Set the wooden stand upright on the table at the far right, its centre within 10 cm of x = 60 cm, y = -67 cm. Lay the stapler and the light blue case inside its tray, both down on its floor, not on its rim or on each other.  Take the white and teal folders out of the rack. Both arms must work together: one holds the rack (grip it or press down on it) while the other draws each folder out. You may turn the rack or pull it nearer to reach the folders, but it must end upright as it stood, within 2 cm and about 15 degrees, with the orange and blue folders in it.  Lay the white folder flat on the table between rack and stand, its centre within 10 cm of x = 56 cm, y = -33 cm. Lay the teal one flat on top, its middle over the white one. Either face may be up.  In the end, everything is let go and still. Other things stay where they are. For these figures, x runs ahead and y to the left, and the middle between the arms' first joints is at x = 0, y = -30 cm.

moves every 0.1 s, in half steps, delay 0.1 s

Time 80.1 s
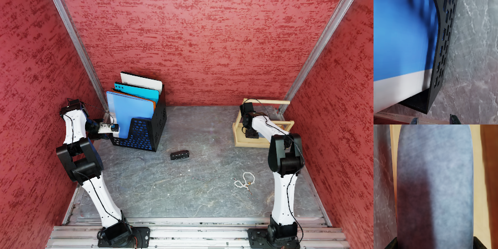C551 R601709411548579537489547413062 L401693389526593526500527404028

R516512516508500497490
R512516515508500497490
R512518515506500498490
R513518513
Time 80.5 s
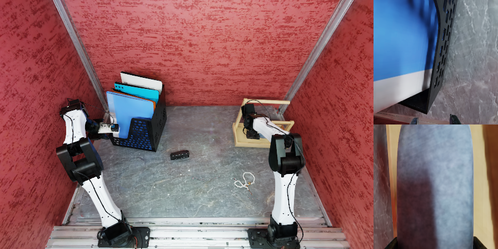C551 R603712412549579537489548413062 L401693389526593526500527404028

R513516513506500498490
R510510511506498498490
R508510512506498498490
R508512512506498498490
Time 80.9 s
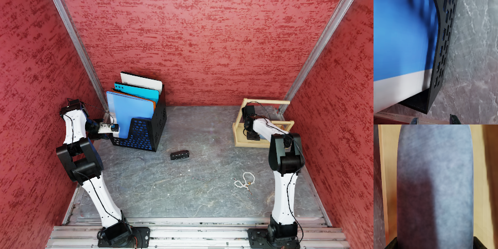C551 R604714412549579537489548413062 L401693389526593526500527404028

R508510512
R508508510
R506502511
R503500509
